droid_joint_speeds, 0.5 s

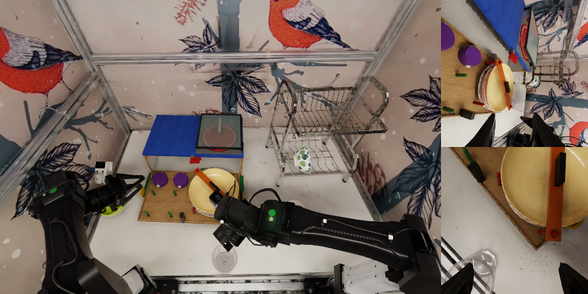R joints 70 90 72 -46 14 19, 170 35 162, 36 32 -88, 73 -69 5, 89. L joints 38 71 60 -67 67 -2, 265 320 252, 64 -66 -40, 14 -41 90, 40. Camera -48 61 797, 64 0 -77, -1 -100 -1

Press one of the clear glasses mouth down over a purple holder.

[0.39, -0.24, -0.50, 0.36, 0.21, 0.20, 0.00, 0.00, 0.00, 0.00, 0.00, 0.00, 0.00, 0.56]
